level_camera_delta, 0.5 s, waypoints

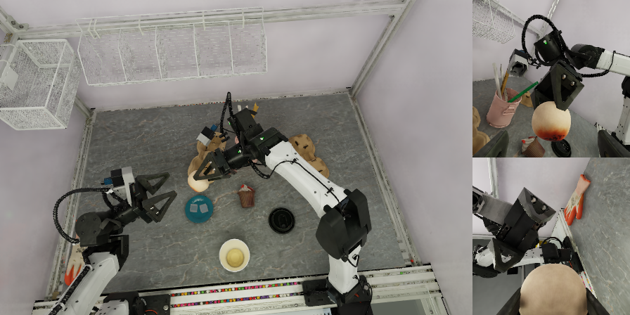R -108 642 252, -87 28 -41, 17 94 29, 51. L -188 616 219, 84 -13 53, 42 -46 -78, 80. Camera 895, -2 90 43, 100 2 0

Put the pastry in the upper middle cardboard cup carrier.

R500466489503495510499 L523507487525491508499
